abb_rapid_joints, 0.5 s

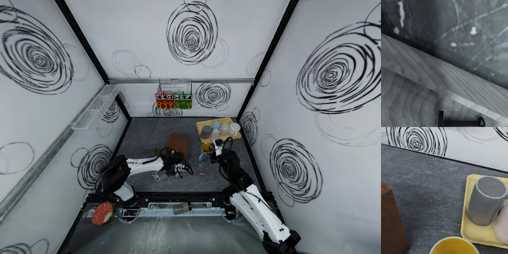R joints 27 30 34 -22 4 2, 241 -198 261, 88 36 -31, 38 -93 0, 30. L joints -56 95 52 -35 -8 38, 195 56 29, 23 -9 -97, -97 5 -24, 17. Camera -121 -57 892, 64 -1 -77, -1 -100 1
T_ROB_R: MoveAbsJ [26.6,30.5,34.4,-22.3,3.9,1.8], vmax, fine, tool0;
T_ROB_R: g_MoveTo 29.6;
T_ROB_L: MoveAbsJ [-56.2,95.5,52.4,-35.4,-8.4,38.0], vmax, fine, tool0;
T_ROB_L: g_MoveTo 17.4;

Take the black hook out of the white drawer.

T_ROB_L: MoveAbsJ [-56.3,96.0,52.0,-34.1,-8.5,37.3], vmax, fine, tool0;
T_ROB_L: g_MoveTo 16.1;
